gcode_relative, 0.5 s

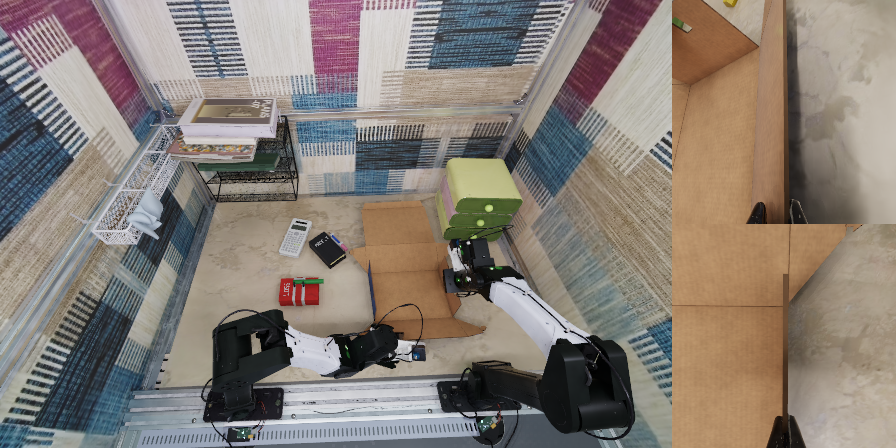R 292 -299 90, 46 -1 -89, 1 -100 2, 2. L 142 -120 53, 41 -70 -59, -83 -1 -56, 12. Camera -109 46 883, 63 0 -78, -3 -100 -3

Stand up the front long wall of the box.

T1 G91 G1 X0.0 Y0.0 Z0.0 A0.1 B0.0 C-0.1 S0.0
T2 G91 G1 X14.4 Y-0.3 Z16.4 A0.0 B0.0 C-0.2 S9.1
